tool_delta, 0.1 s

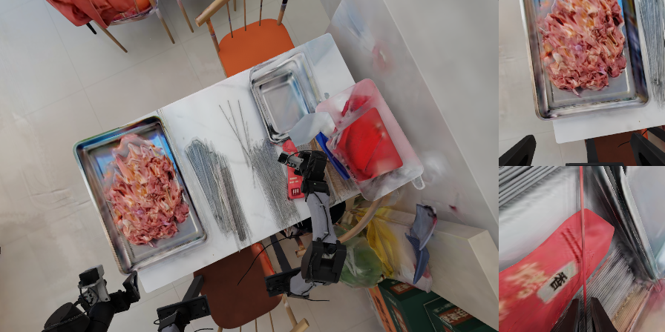R 223 1009 104, -5 81 58, 28 -55 79, 12. L -381 717 -294, -11 90 43, 96 -1 26, 92. Camera 1031, 0 100 5, 100 0 0

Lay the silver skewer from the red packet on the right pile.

R501501502500500500501 L500500500
